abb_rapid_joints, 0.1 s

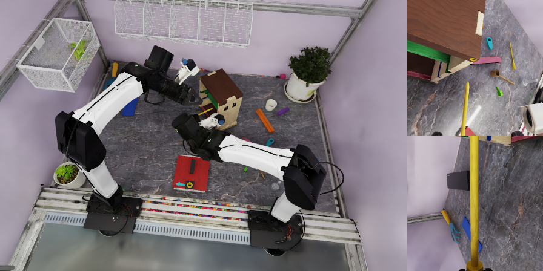R joints 63 95 69 -14 35 108, 296 52 201, 81 28 -51, -43 -30 -85, 10. L joints -24 98 94 -50 40 -1, 346 34 261, 14 -77 -62, -64 -55 54, 47. Camera -160 -30 888, 50 3 -87, 10 -100 2
T_ROB_R: MoveAbsJ [63.2,94.9,69.5,-14.4,35.4,107.5], vmax, fine, tool0;
T_ROB_R: g_MoveTo 9.9;
T_ROB_L: MoveAbsJ [-23.9,98.2,94.0,-50.5,39.6,-0.8], vmax, fine, tool0;
T_ROB_L: g_MoveTo 47.1;

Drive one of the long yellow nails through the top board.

T_ROB_R: MoveAbsJ [61.7,94.0,68.7,-11.8,36.3,106.0], vmax, fine, tool0;
T_ROB_R: g_MoveTo 0.0;
T_ROB_L: g_MoveTo 47.4;
